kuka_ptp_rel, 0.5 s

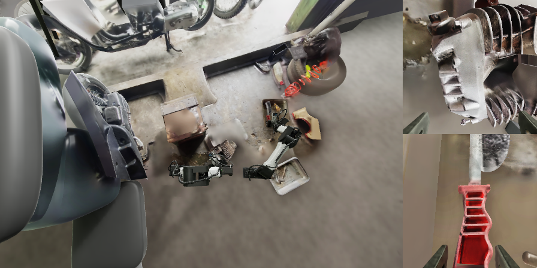R joints -32 166 101 6 -19 -28, 500 -543 18, 59 1 -81, 1 -100 0, 47. L joints -86 105 42 -18 -21 -119, 79 8 180, 37 -12 -92, 50 -81 30, 94. Camera 73 141 1244, 22 1 -98, 3 -100 -1

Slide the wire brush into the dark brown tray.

R: PTP_REL {A1 0.11, A2 -9.94, A3 -6.30, A4 -4.01, A5 -0.03, A6 0.13}
R: GRIP(47.0)
L: GRIP(94.0)
